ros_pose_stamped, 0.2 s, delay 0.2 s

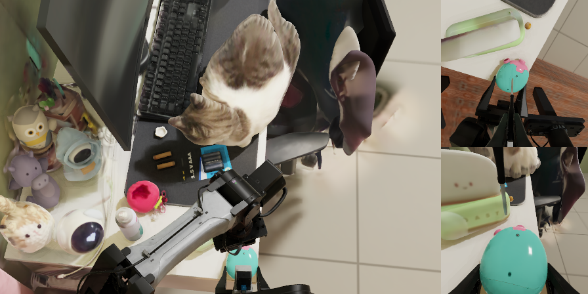R 158 -51 13, 95 -11 -30, -12 -99 0, 68. L 194 -45 137, -5 -6 -100, 17 -98 5, 8. Camera -115 27 1219, 43 -5 -90, -11 -99 0
right_pose: {position: {x: 0.1582, y: -0.0509, z: 0.0128}, orientation: {x: 0.806, y: -0.049, z: 0.589, w: 0.034}}
right_gripper: {position: 0.0685}
left_pose: {position: {x: 0.1937, y: -0.0453, z: 0.1367}, orientation: {x: 0.996, y: 0.083, z: -0.027, w: 0.029}}
left_gripper: {position: 0.0079}

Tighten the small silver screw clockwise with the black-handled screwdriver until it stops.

right_gripper: {position: 0.0629}
left_pose: {position: {x: 0.1951, y: -0.0578, z: 0.1363}, orientation: {x: 0.995, y: 0.097, z: -0.022, w: 0.028}}
left_gripper: {position: 0.0058}
